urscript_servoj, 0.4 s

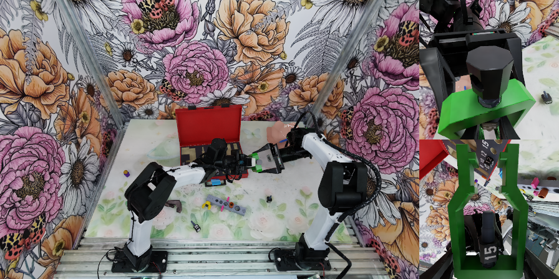R joints -1 106 84 -80 -67 44, 316 -156 209, -5 92 -38, -82 -26 -51, 76. L joints -42 113 70 28 41 44, 322 -138 195, 10 -97 -20, -83 3 -55, 21. Camera -137 54 881, 65 -1 -76, -1 -100 1
servoj([-0.0151, 1.8495, 1.4709, -1.3962, -1.1747, 0.7641]) # right
rq_move(44) # right
servoj([-0.7313, 1.9675, 1.2214, 0.4841, 0.7149, 0.7628]) # left
rq_move(197) # left

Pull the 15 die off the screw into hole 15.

servoj([-0.0135, 1.8598, 1.4859, -1.4154, -1.1838, 0.7476]) # right
rq_move(159) # right
servoj([-0.7165, 2.0113, 1.2238, 0.5138, 0.7217, 0.7616]) # left
rq_move(255) # left
